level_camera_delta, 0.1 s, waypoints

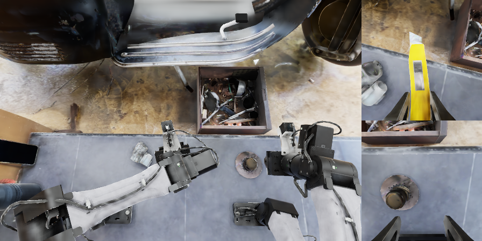R 296 668 74, 1 98 20, 100 -1 -2, 60. L -37 689 121, -15 83 53, 97 3 23, 28. Camera 937, -1 95 30, 100 1 0

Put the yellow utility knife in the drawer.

R496491495500494500501 L517489511499528497489
